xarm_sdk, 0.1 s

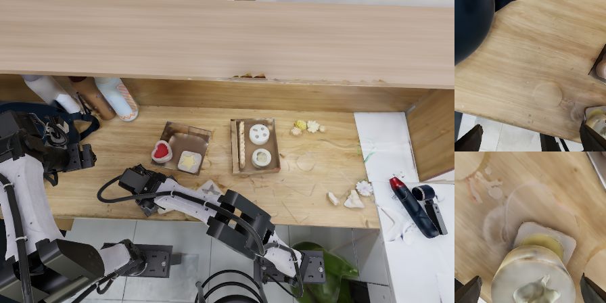R 209 192 38, 20 19 -96, 70 -72 0, 91. L 261 402 207, 32 9 -94, 27 -96 0, 91. Camera 20 -33 852, 41 1 -91, 3 -100 1
right.set_servo_cartesian([208.9, 191.8, 38.3, 179.9, -15.9, 44.1])
right.set_gripper_position(846)
left.set_servo_cartesian([261.0, 402.2, 207.5, -179.8, -19.6, 15.6])
left.set_gripper_position(841)

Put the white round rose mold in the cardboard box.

right.set_servo_cartesian([209.0, 191.8, 38.3, 179.9, -16.0, 44.1])
right.set_gripper_position(817)
left.set_servo_cartesian([261.0, 402.2, 207.4, -179.8, -19.7, 15.6])
left.set_gripper_position(849)
